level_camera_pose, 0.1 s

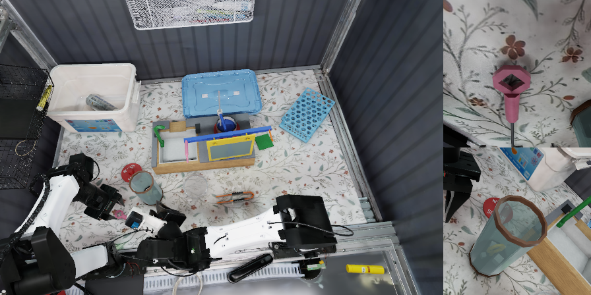R -205 748 194, -52 40 75, 59 -46 66, 30. L -360 855 215, 27 96 -10, 39 -1 92, 40. Camera 923, -2 89 46, 100 2 0
R449687299448540575559454566030 L410714304527596490539499592040

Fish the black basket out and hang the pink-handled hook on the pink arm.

L412720304526596491540497592040
